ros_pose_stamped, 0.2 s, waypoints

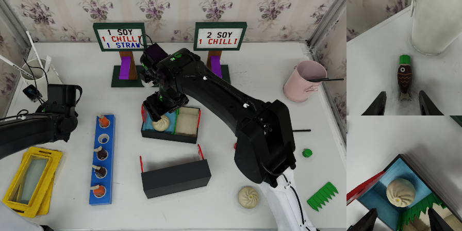R 380 25 78, 8 19 -98, 61 -79 -10, 68. L 386 382 46, 49 57 -66, 76 -65 0, 45. Camera 8 -9 717, 49 0 -87, 0 -100 0
right_pose: {position: {x: 0.3804, y: 0.0247, z: 0.0777}, orientation: {x: -0.943, y: -0.318, z: -0.069, w: 0.075}}
right_gripper: {position: 0.0681}
left_pose: {position: {x: 0.3861, y: 0.3821, z: 0.0456}, orientation: {x: -0.827, y: -0.383, z: -0.374, w: 0.174}}
left_gripper: {position: 0.0452}

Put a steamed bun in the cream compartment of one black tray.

right_pose: {position: {x: 0.3739, y: 0.0258, z: 0.0767}, orientation: {x: -0.941, y: -0.325, z: -0.058, w: 0.074}}
right_gripper: {position: 0.0684}
left_gripper: {position: 0.0438}
